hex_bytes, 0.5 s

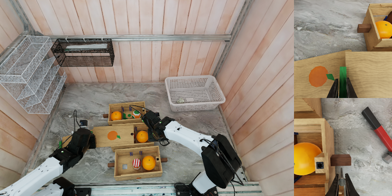R 56 801 383, -2 95 32, 100 0 7, 11. L -308 784 380, -6 65 76, 100 1 7, 11. Camera 882, 0 77 63, 100 0 0

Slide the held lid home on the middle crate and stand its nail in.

7FC7FD805800800800F437BDAA980E7E57CE83CF3E
